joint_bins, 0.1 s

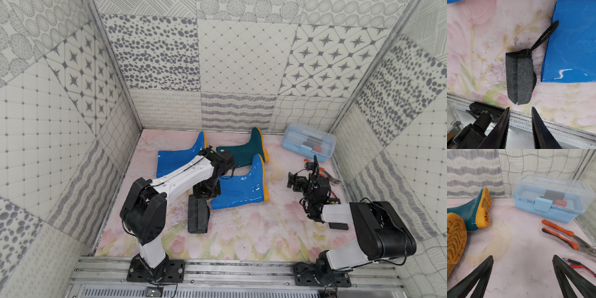R joints 5 88 22 43 6 3, 389 -294 95, 91 -4 -41, -4 -100 1, 92. L joints -39 99 82 -80 -9 -47, 238 151 143, -1 18 -98, 13 -97 -18, 33. Camera -114 93 874, 64 -2 -77, 2 -100 4

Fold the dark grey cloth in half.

128 128 128 128 128 128 255 128 129 128 128 128 128 95
